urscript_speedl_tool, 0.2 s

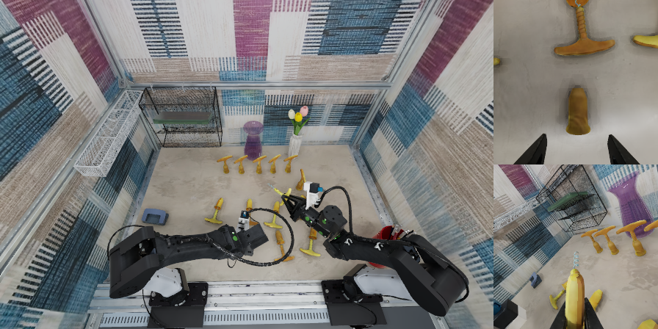R 139 690 400, -70 2 71, 60 55 58, 12. L -24 818 279, 7 90 43, 98 1 -18, 54. Camera 883, -1 78 63, 100 1 0

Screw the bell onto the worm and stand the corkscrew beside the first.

speedl(in_tool([-0.004, -0.001, -0.001, 0.00, 0.00, 0.00]), a=5) # right
rq_move(255) # right
speedl(in_tool([-0.012, 0.005, 0.157, -0.01, 0.02, -0.02]), a=5) # left
rq_move(106) # left
